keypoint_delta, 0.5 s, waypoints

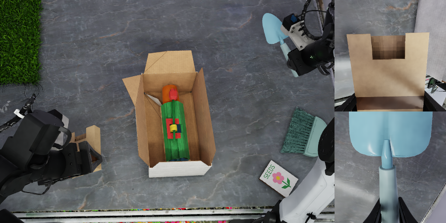R 391 765 446, -7 95 30, 87 -9 49, 26. L -151 730 152, 44 87 20, 86 -48 17, 80. Camera 850, 5 93 36, 100 -5 0

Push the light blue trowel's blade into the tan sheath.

R460479492494468570444466551 L478447540527442484626438514
